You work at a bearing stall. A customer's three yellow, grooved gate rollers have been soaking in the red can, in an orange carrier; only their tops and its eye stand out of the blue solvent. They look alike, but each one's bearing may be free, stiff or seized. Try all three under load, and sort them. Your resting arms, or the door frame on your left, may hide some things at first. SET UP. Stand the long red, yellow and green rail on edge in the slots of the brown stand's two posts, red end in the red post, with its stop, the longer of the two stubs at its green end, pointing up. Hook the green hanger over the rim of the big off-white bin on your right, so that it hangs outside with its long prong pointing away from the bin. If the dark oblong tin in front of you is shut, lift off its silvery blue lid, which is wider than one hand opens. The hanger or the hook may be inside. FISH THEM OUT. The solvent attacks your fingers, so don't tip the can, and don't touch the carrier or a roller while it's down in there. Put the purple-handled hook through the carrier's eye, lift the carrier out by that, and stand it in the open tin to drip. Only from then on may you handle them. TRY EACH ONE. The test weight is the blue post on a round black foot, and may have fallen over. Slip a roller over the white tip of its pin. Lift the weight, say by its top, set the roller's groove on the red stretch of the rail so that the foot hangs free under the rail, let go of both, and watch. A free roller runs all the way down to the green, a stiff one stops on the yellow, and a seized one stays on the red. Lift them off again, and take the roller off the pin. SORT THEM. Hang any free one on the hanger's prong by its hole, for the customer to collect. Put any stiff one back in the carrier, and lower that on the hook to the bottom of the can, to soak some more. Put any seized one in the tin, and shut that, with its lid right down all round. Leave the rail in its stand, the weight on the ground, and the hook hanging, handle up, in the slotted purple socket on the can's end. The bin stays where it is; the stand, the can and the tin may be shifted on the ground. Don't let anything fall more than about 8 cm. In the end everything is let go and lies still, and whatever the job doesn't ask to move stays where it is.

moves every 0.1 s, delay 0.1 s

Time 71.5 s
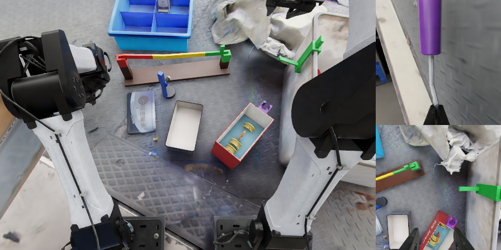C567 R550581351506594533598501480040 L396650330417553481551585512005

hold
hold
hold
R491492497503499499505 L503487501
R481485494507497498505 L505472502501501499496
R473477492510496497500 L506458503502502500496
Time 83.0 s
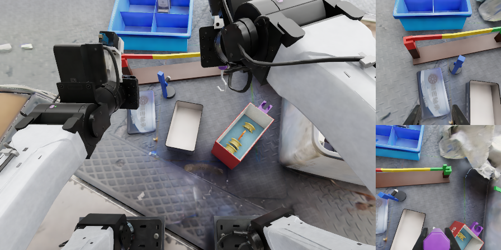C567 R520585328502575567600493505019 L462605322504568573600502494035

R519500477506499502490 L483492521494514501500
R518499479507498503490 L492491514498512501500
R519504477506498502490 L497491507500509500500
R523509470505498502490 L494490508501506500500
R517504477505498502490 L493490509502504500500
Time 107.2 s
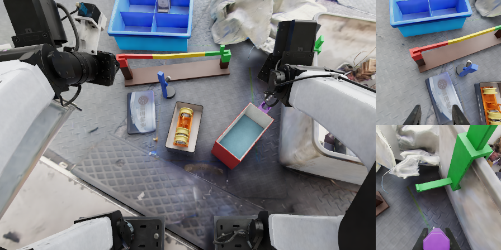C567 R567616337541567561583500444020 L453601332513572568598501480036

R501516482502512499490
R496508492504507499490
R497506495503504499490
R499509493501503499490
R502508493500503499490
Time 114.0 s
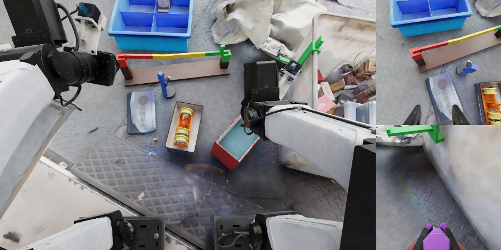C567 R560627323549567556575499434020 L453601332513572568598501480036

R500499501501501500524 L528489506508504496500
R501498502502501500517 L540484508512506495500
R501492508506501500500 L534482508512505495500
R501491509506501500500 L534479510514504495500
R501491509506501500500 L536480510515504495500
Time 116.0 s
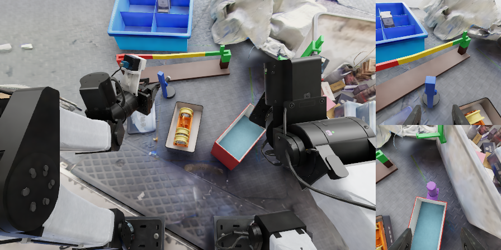C567 R552603304531574559587503451055 L475625334546535582588494453036

R476505521488487503500 L499507515516506499500
R484504519492488503500 L498492513516504500500
R492499518496490504500 L499483511515503501500
R495500519496491503500 L499487506511502501500
R497500519497492503500 L499495503507502501500
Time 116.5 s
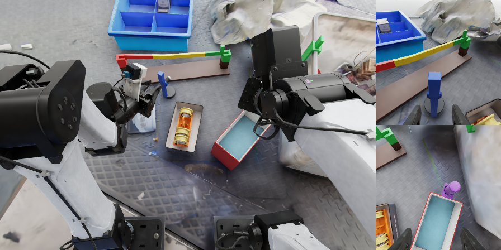C567 R546608312522583550592499462055 L475631337550526583586497449036

R496498518498492503500 L498498502505501501500
R497496516500493503500 L498498502504501501500
R497496515500494502500 L498499502504501501500
R497496514500495502500 L498499501504501500500
R497496514500495502500 L497500501503501500500
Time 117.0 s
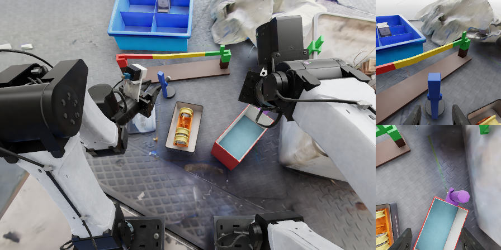C567 R546610317517586548594500467055 L475632337551524583585499448036

R498495514500495502500 L497500501503500500500
R498495510500496502500 L498498502503500501500
R498494508501497501500 L499498502503500501500
R498494505501497501500 L499498502
R499494504 L499498502
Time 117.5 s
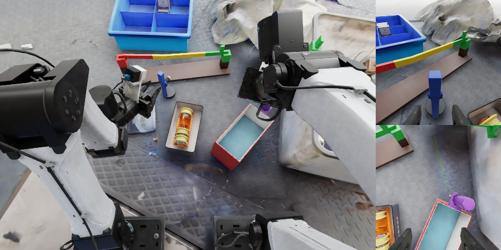C567 R545610319515587547595500470055 L475632337551523583585499448036

R499494504 L499498501
R499494504 L499499501
R499494504 L499499501
R499496502
hold
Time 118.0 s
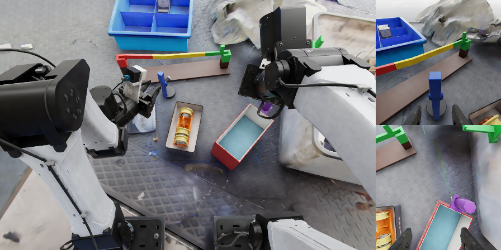C567 R545609321513586549596502471055 L475632337551522583585500448036

R500502498
R501502498
R501502498
R500502498
R500501498
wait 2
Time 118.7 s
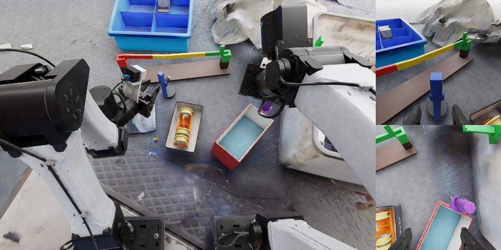C567 R545609321513587548596501472055 L474632337550522584585501448036

hold
hold
R486502495497500501500 L503503506
R472504489495499501500 L507506512498500499500
R461505484492498502500 L510509516
R471504487494500501500 L509509512497499499500
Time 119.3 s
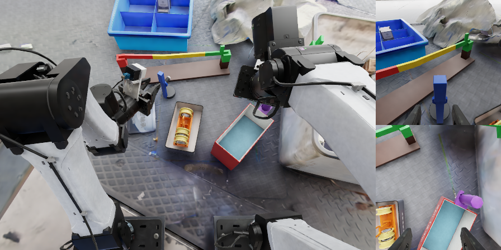C567 R537610318510589545597502476055 L475632341551521584585502448036

R474502488494502501500 L509508509497499499500
R471502489494503501500 L508506508497499499500
R464501489493502502500 L508504510
R459504489492501503500 L508504509498499499500
R462507488491502503500 L507506506497499499500
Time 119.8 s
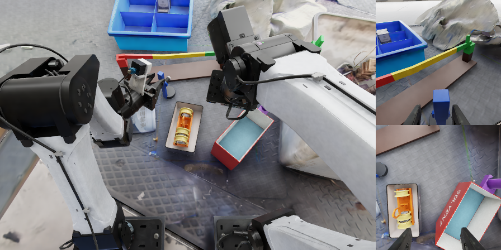C567 R522610314505592538598503479055 L477632345551520584585503447036

R461509488490501504500 L506507504496498499500
R471508489492502504500 L505506503496498499500
R473515491492501504500 L504505502497499499500
R473523493492501504500 L502505501497499499500
R468530494491500504500 L502505500497499499500
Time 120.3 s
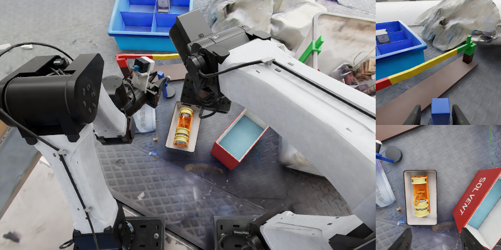C567 R510615312501596529598504480055 L479633346551520584585503447036

R474524495494500504500 L502505500497499499500
R478525497495500505500 L502504500497499499500
R480528499495500505500 L502504500
R479539497493499505500 L502503499
R484534494494499503500
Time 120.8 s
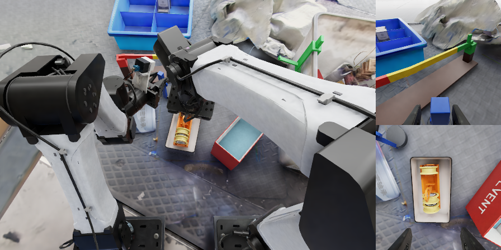C567 R502624310498598521598506482055 L479634346551522583585501448036

R486536492494498503500
R487537491494498504500
R487545490492497504500
R489550494493497504500 L500500500500500500464
R489549501496498504500 L500500500500500500465
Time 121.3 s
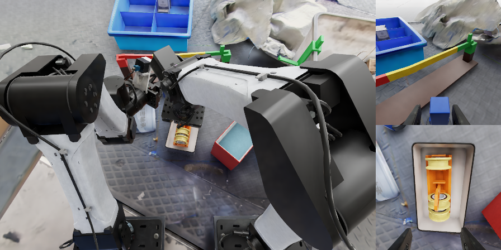C567 R496641309493599511598509483056 L479634346550522583586500448016

R492534503499498503500 L500500500500500500485
R499520497 L500500500500500500485
R506509490 L500500500500500500485
R508505488
R506501491
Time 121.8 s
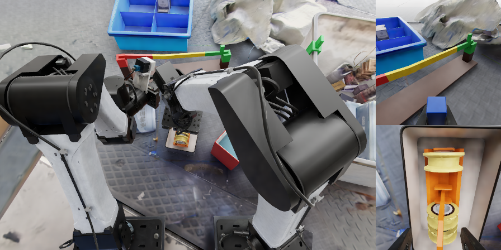C567 R496650308491599509598510484056 L479634346550522583586500448016

R502496498 L500488497
R501494499 L500476495
R502495498 L500464502502500500490
R502496497 L500455510504500500490
R503497497 L500449518508501500490
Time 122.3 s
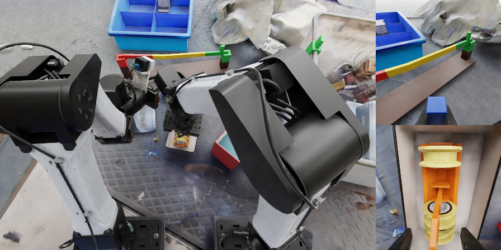C567 R496650307491599509598510485056 L479633345550527582586497449016

R502497497 L501454518510501500490
R501498498 L501462521510501500490
L501470521509501500490
L501472523508501500490
L501474522508501500490
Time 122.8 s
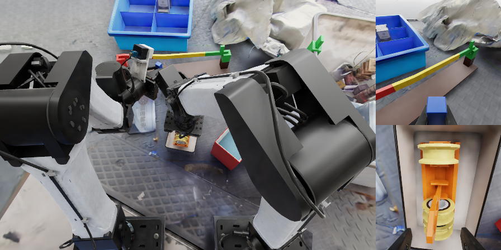C567 R496649307490599510598511485056 L478627351550527583586497449016

L501478519507501500490
L502482516507501500490
L502483515506501500490
L502481516507502500490
L502479517508502500490
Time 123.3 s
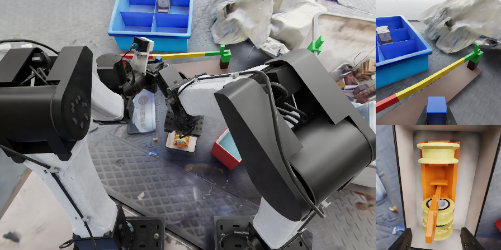C567 R496650307490599510598511485056 L478627355549528582586497449016

L501478515508502500490
L501478511508501500490
L502478508508502500490
L502477507509502500490
L502476508509502500490
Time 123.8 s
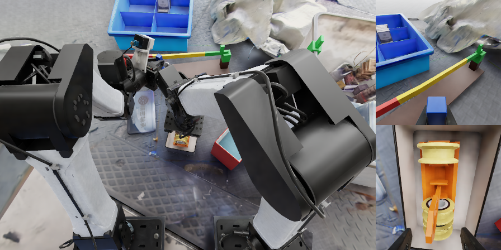C567 R496650307490599510598511485056 L478628357549529582586496450016

L502476508510502500490
L502476508509502500490
L502479506509502500490
L502483503507501500490
L501488501505501500490
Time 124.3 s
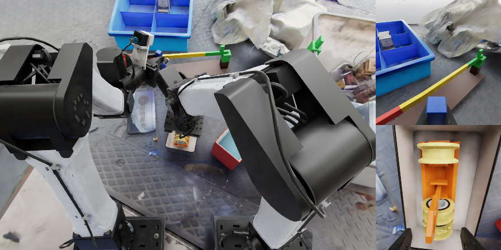C567 R496650307490599510598511485056 L479624359550524583586499449016

L501492500
L500494500
L500496500
L500497500
L499497500
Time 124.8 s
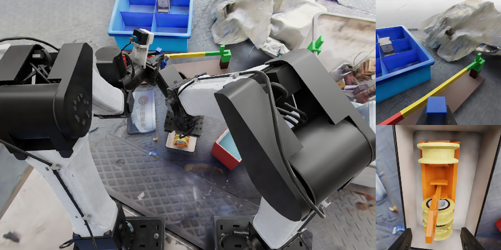C567 R496650307490599510598511485056 L479623359551522583585500448016

L499497500
L499498500
hold
L499502499
L500503499
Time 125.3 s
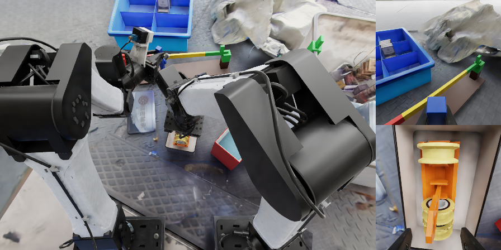C567 R496650307490599510598511485056 L479621359551521583585501448016

L500503499
L500503499
L499502499
L500503499
L500503499
L500502499
R499512504 L499502499
R497523508 L499502499
R496529509 L500503499
R497531507 L500502499
R498523505 L499502499
R499516504
R500512502
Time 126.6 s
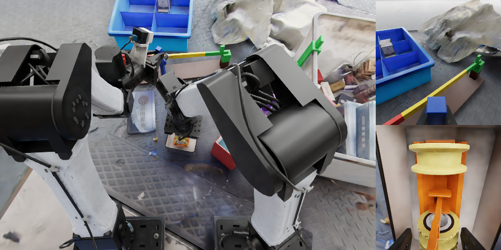C567 R496657308490599510598511485056 L479622359551522583585501448016

R502511499
R502510499
R502510499
R503510498
R503510498
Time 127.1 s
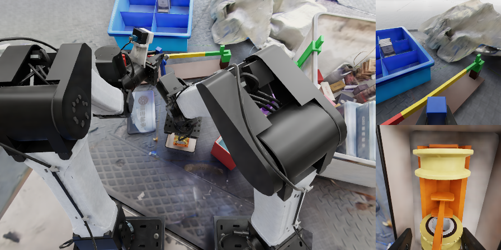C567 R495658308489599511598512486056 L479622359551522583585500448016

R503508498
R502505499
R501501500500501500476
R500500500500500500476
R500500500500500500486
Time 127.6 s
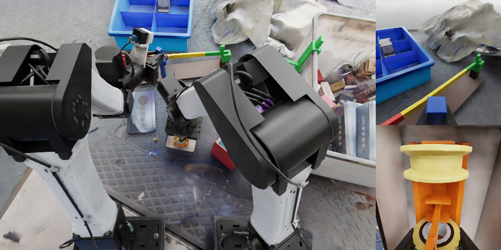C567 R496660308490599510598511485045 L479622359551522583585500448016

R500500500500500500487
R500500500500500500487
hold
R500485499501501501490
R501470498
R501461497502502502490
R500449495502504503490
R501446491502507504490
R502454488500508503490
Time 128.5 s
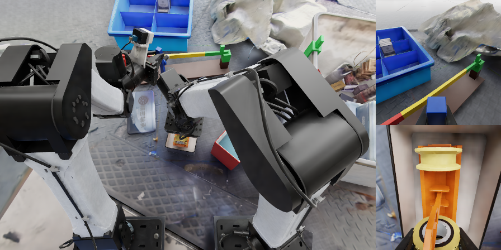C567 R496649307488599512598514484045 L479622359551522583585500448016

R502456484499512504490
R502456481497515504490
R502458481497516504490
R501454481498518505490
R501451482498519506490
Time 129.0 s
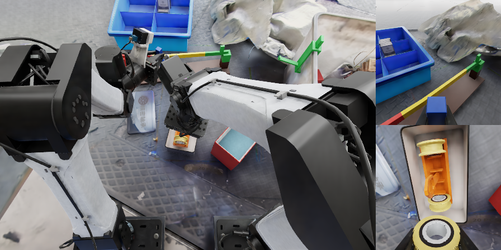C567 R498636303486598513594517470045 L479622359551522583585500448016

R500455485499518505490
R503454496500521506490
R505454505500524507490
R507465521498526506490
R508476534497527505490
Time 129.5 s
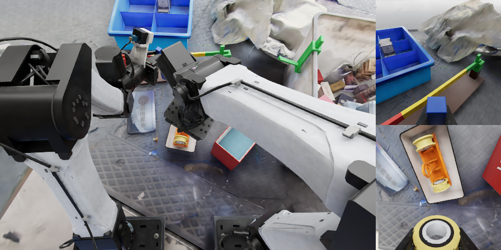C567 R499623300484598514583521449045 L479622359551522583585500448016

R506486532497521504490
R505494531498518504490 L503492488502505501490
R505494531499517504490 L505484475504509503490
R505489537501517505490 L508478466506513504490
R504488544502519506490 L508473464509517504490
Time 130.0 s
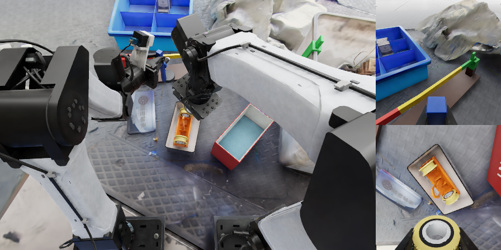C567 R502621315484598514564522426045 L480619352554522581583502444016

R504489545501521506490 L509475463510519505490
R502490537501518505490 L509484468507518504490
R501491538502518504490 L511489467506519504490
R500490538502517504490 L512491468506520504490
R500490536502516504490 L510493471505518504490
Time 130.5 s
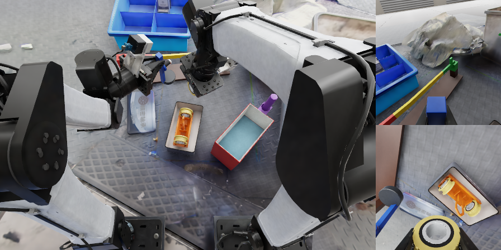C567 R504621329483597518547524415045 L482611342566517573572512432016

R500490524502511503490 L514494471505518504490
R500491510501507502490 L516496473504517503490
R499490504501504501490 L517500473503517503490
R498490504 L515502476502515502490
R498490504 L515504480502513502490
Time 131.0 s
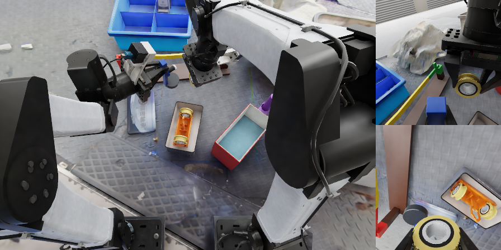C567 R504621335483597520538525411045 L485607334577515562559521422016

R498490504 L514505483501512501490
R498491503 L513505486501511501490
R499495501 L514505486500511501490
R500497500 L514504487501511501490
R500497500 L513503487501510501490
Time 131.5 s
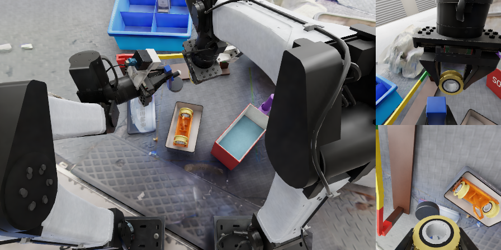C567 R504619336482596521536526410045 L488608331582516555551525418016

R500498501 L511502489501509500490
R500497501 L509501491500508500490
R500498501 L507501493499506499490
R500498501 L506501494499506499490
L505500495500505499490
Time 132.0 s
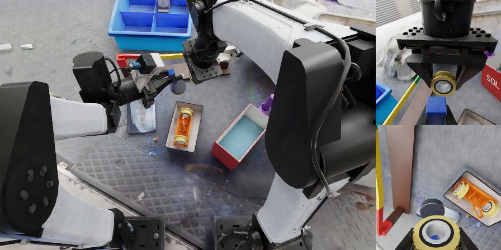C567 R504619336483596521535526410045 L490608329584516552547527416016

L505500495500505499490
L504500496499504499490
L503500497499503499490
hold
hold
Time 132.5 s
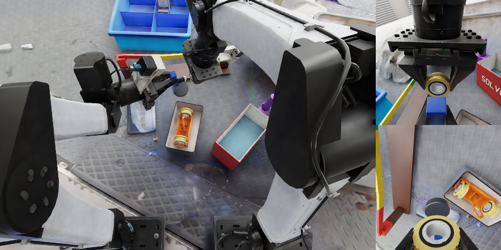C567 R504619336483596521535526410045 L492608327586516548544526414016

L500499502
L500500502
hold
hold
L499502501
L499502501
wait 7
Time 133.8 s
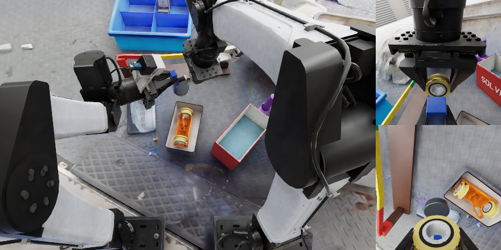C567 R504619336483596521535526410045 L492608327586515548543526414016

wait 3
R493499497501497500490
R486499495501495500490
R487500494500496500490
R486501493500495500490
R487502493500496500490
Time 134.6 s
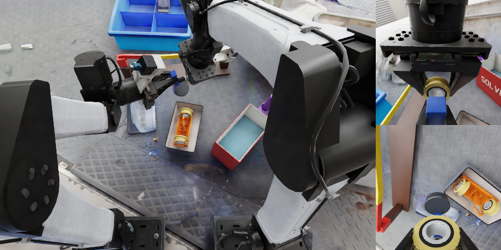C567 R501618335482596521538526411045 L492608327586515548543526414016

R491502495500497500490
R490502494499497500490
R488502493499496501490
R486502492499496502490
R484502491499495502490
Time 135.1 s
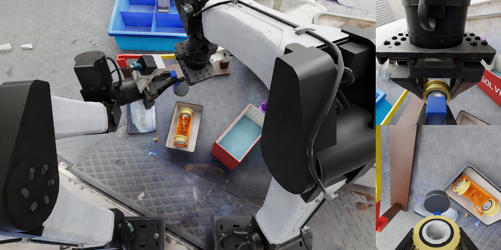C567 R500618335485596522540526412045 L492608327586515548543526414016

R482502490498495503490
R479502489498494503490
R479502488497494504490
R480501489497494505490
R480502489497495506490
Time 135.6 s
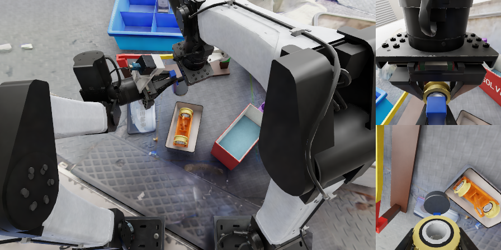C567 R499618335487596524542527413045 L491608328586515548544526414016

R480501489497495506490
R481502489497495506490
R481502489496495506490
R481502489496495506490
R482502489496495506490
R482502489496495506490 L502501499
R482502489496495506490 L502501499
R490502493498497501490 L502501499
R497502496500498498490 L502501499
R499502497500498497490 L502501499
R503502499501499495490 L502501499
R507502500501500494490 L502501499
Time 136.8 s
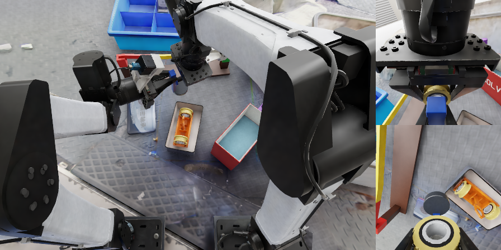C567 R499618335489596525543527414045 L491608328586515548544527414016

R510502501502501493490 L501501499
R512502503502502493490
R513501504502502493490
R515501504503502492490
R518501506503503491490
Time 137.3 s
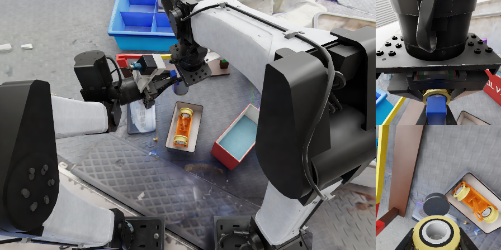C567 R499618335494596527545527415045 L492608328586515548543527414016

R518501506503503491490
R518501505502503492490
R516501505502503493490
R515501505502503494490
R515501504502503494490
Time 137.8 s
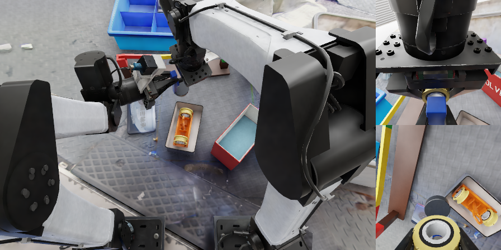C567 R500618335497596528545526415045 L492608328586516548543526414016

R515501505502503495490
R513501504501502496490
R510502502501502497490
R507502501
R505502500
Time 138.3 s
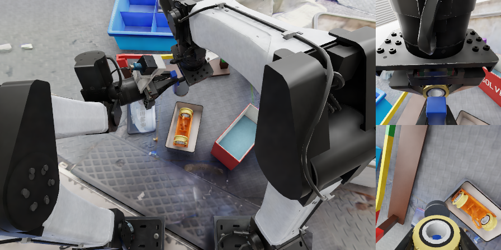C567 R502618336501595530545526415045 L492608328586516548543526414016

R503502499
R501502499
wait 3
R498501499500503500490
R497502499500506500490
R497502499500506500490
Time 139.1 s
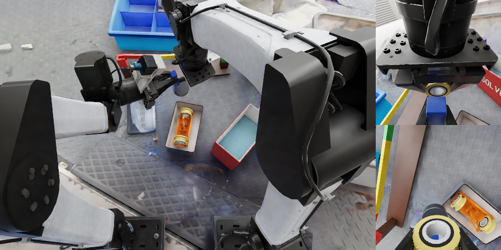C567 R504619336502596530544526414045 L492608328586516548543526414016

R498502499500504500490
R498502500
R497502500
R497502500
R497502500
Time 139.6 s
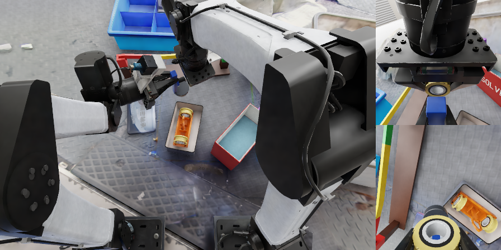C567 R504619336503595530541526412045 L492608328586516548543526414016

R497502500
R497502500
R498501500
hold
hold
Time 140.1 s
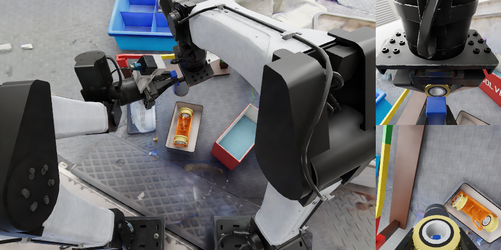C567 R503618336503595530540526412045 L492608327586516548543526414016

hold
hold
hold
hold
hold
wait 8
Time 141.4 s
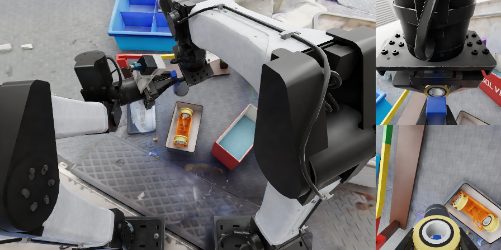C567 R503619336503595530540526412045 L492608327586516548543526414016

hold
R500502499497498507490
R499503499493496514490
R497503498494495514490
R499502499496496510490
R495501498498496506490
R494501497498497504490
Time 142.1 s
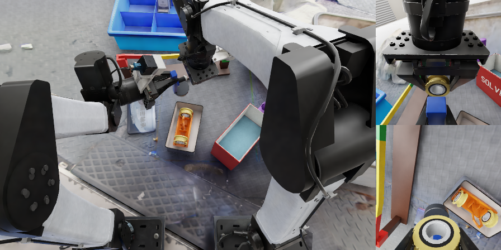C567 R504619337495596526539526411045 L492608327586516548543526414016

R495501497498497503490
R495501497499498503490
R497500498499498502490
R498500499
hold
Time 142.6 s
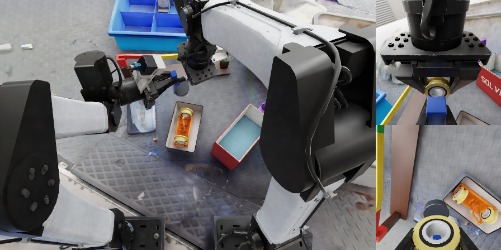C567 R503619336491597524540526412045 L492608327586516548543526414016

hold
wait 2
R495500497500499500490
R489500495500497500490
R489500495500497500490
R488500495500497500490
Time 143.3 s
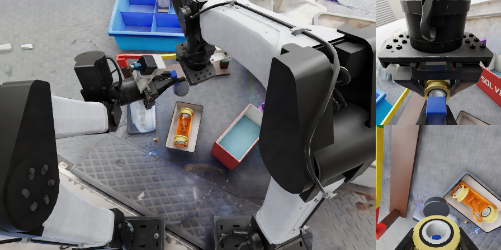C567 R500619335490597524542526413045 L492608327586516548543526414016

R490500495500497500490
R491500495
R490500495500497500490
R492500496
R492500496
